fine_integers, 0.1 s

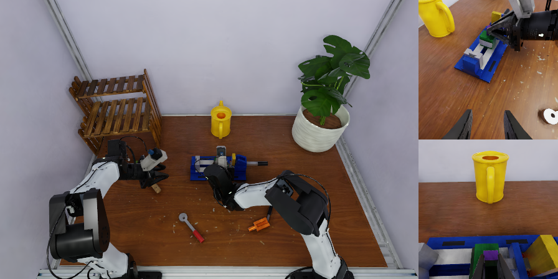R 424 11 79, 94 0 -33, 0 -100 0, 15. L 341 222 129, 32 -76 -56, -92 -39 1, 37. Camera -108 43 882, 63 1 -78, 0 -100 -1
42355,1056,7876,25599,31,18207,1464,34141,22162,12864,19946,-13158,10555,3698

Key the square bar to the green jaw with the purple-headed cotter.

42267,923,7648,25601,99,18023,2830,34139,22157,12861,19969,-13147,10541,3614
